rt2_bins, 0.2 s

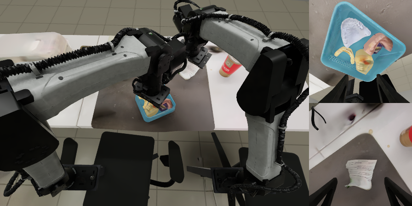R 482 -157 75, 30 -25 -92, -60 -80 3, 94. L 264 20 99, -1 1 -100, -55 -84 -1, 55. Camera 59 8 546, 40 0 -92, 2 -100 1

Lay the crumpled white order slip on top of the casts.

0 128 127 127 128 128 128 0 132 162 129 125 125 154 109
